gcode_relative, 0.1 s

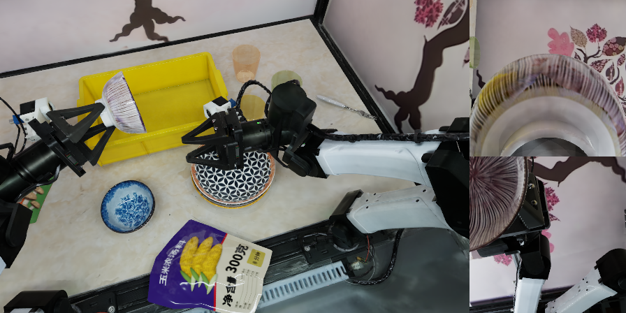R 189 -22 233, 6 100 0, -21 2 -98, 45. L 256 114 286, 50 -87 1, 0 1 100, 45. Camera -112 -12 711, 48 -15 -87, -29 -96 0

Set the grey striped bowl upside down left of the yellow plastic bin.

T1 G91 G1 X-2.1 Y4.7 Z-1.1 A-1.5 B1.1 C-0.6 S45.5
T2 G91 G1 X5.9 Y8.4 Z-2.9 A1.3 B0.3 C1.8 S0.0
